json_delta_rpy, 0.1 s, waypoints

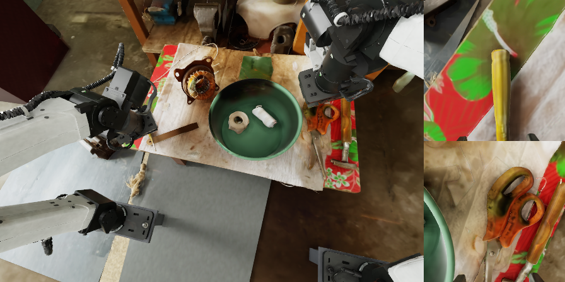R 354 -148 469, 25 -12 -96, 33 -92 20, 45. L 251 298 374, 30 22 -93, 59 -81 0, 43. Camera 56 -1 877, 34 17 -92, 20 -97 -10

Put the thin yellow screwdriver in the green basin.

{"right": {"position": {"x": -14.4, "y": -53.4, "z": -26.0}, "rotation": {"roll": 3.1, "pitch": 6.5, "yaw": -6.9}, "grip": 0.49}, "left": {"position": {"x": 5.4, "y": 0.0, "z": -14.4}, "rotation": {"roll": 0.2, "pitch": 0.6, "yaw": -0.5}, "grip": 0.44}}
